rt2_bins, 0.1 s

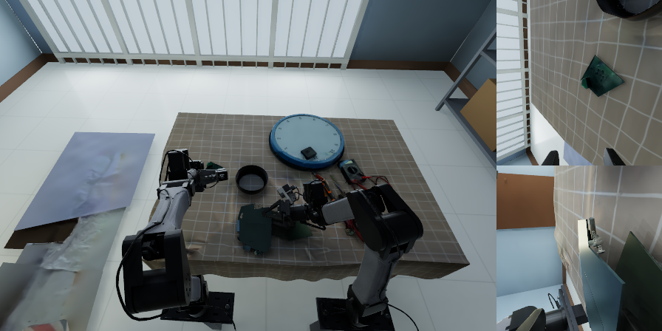R 280 25 58, 0 94 -33, 5 -33 -94, 59. L 394 269 159, 77 -9 -63, -64 -11 -76, 36. Camera -108 71 824, 63 4 -78, 5 -100 -1

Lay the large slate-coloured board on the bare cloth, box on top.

0 128 128 128 128 128 128 205 128 128 128 128 128 128 153
